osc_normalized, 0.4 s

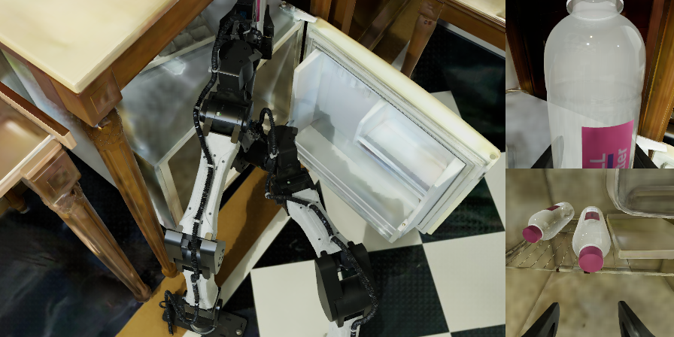R 358 248 280, 24 96 -15, 97 -25 -1, 56. L 502 221 543, 98 18 9, 19 -98 0, 55. Camera -199 -26 1325, 43 15 -89, 33 -94 0

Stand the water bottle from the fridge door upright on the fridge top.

[0.000, 0.004, 0.004, 0.002, 0.005, 0.003, -0.19, 0.047, 0.009, -0.130, -0.006, 0.042, 0.004, 0.67]
